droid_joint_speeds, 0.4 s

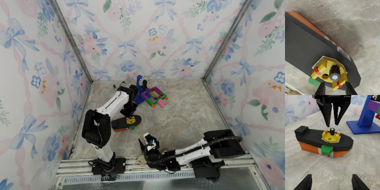R joints 95 102 43 27 63 27, 118 88 128, 85 46 -26, 48 -88 0, 55. L joints -25 98 80 -72 0 -80, 281 178 129, -1 0 -100, 82 -58 -1, 27. Camera -123 113 859, 62 -3 -78, -5 -100 1

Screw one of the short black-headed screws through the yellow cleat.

[0.00, 0.00, 0.00, 0.00, 0.00, 0.00, 0.40, 0.00, -0.01, -0.08, 0.08, 0.00, 0.00, 0.72]
